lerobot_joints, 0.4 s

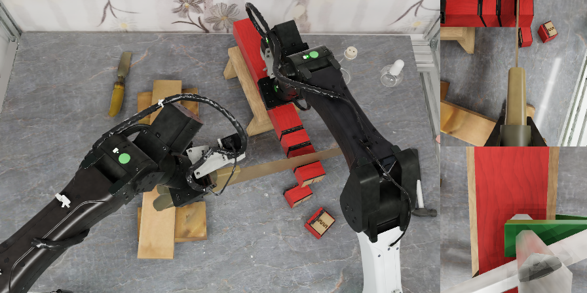R joints 21 130 122 -62 1 2, 487 -117 124, 31 11 -94, 33 -94 0, 50. L joints -42 88 85 -59 15 26, 251 30 223, 16 -48 -86, -94 -33 1, 24. Camera -1 -1 958, 40 1 -92, 1 -100 -1
{"right_j1.pos": 21.3, "right_j2.pos": 130.0, "right_j3.pos": 122.1, "right_j4.pos": -62.2, "right_j5.pos": 0.5, "right_j6.pos": 1.8, "right_grip.pos": 54, "left_j1.pos": -42.0, "left_j2.pos": 88.4, "left_j3.pos": 84.8, "left_j4.pos": -59.0, "left_j5.pos": 15.0, "left_j6.pos": 25.6, "left_grip.pos": 26}

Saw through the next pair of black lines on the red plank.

{"right_j1.pos": 21.3, "right_j2.pos": 130.7, "right_j3.pos": 121.8, "right_j4.pos": -61.9, "right_j5.pos": 0.6, "right_j6.pos": 2.0, "right_grip.pos": 9, "left_j1.pos": -35.8, "left_j2.pos": 80.6, "left_j3.pos": 79.4, "left_j4.pos": -65.0, "left_j5.pos": 17.6, "left_j6.pos": 30.0, "left_grip.pos": 0}
